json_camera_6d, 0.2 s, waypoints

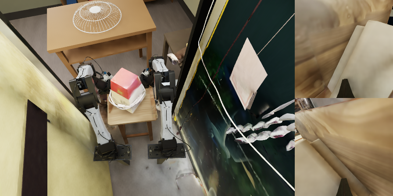R -50 -65 1027, -64 56 53, 76 38 52, 0. L -210 -36 998, 68 41 61, 74 -35 -58, 0. Camera 913, -1 -46 -89
{"right": {"position": [-0.050, -0.065, 1.027], "rotation": [-0.094, -0.737, 0.670, 0.763, 0.379, 0.524], "gripper": 0.000}, "left": {"position": [-0.210, -0.036, 0.998], "rotation": [0.020, -0.843, 0.537, 0.737, -0.351, -0.577], "gripper": 0.000}}

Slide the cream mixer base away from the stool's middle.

{"right": {"position": [-0.066, -0.050, 1.006], "rotation": [-0.128, -0.712, 0.690, 0.725, 0.408, 0.555], "gripper": 0.000}, "left": {"position": [-0.198, -0.025, 0.981], "rotation": [0.038, -0.829, 0.558, 0.721, -0.364, -0.589], "gripper": 0.000}}
